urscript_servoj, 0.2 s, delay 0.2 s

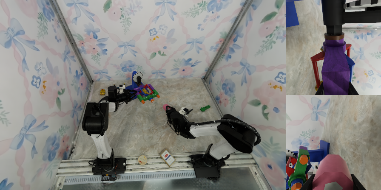R joints 47 89 27 36 37 92, 327 -102 109, 93 11 -36, -32 -29 -90, 46. L joints -3 109 55 34 56 -72, 447 139 162, 47 -86 -17, 8 -15 99, 28. Camera -123 113 859, 62 -3 -78, -5 -100 1
servoj([0.8223, 1.5596, 0.4721, 0.6259, 0.6517, 1.6029]) # right
rq_move(130) # right
servoj([-0.0517, 1.9011, 0.9588, 0.5975, 0.9753, -1.2634]) # left
rq_move(179) # left

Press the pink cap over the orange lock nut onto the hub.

servoj([0.9948, 1.6858, 0.4450, 1.0678, 0.7806, 1.8028]) # right
rq_move(254) # right
rq_move(194) # left
